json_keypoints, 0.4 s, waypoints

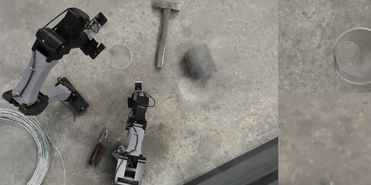R 275 24 24, 44 55 -71, 77 -63 -1, 15. L 274 273 313, 45 1 -89, 0 -100 0, 92. Camera 241 -27 1134, 3 4 -100, 76 -65 0
{"right": {"points": [222.3, -42.5, 109.1, 261.7, 34.7, 24.3, 288.5, 12.7, 23.9]}, "left": {"points": [219.7, 272.4, 419.4, 274.5, 217.1, 312.3, 274.0, 329.1, 312.8]}}

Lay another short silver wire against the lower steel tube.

{"right": {"points": [220.6, -45.0, 103.9, 261.4, 29.4, 17.3, 288.0, 5.9, 16.9]}, "left": {"points": [219.6, 272.3, 419.5, 274.4, 217.0, 312.4, 273.9, 329.0, 312.8]}}
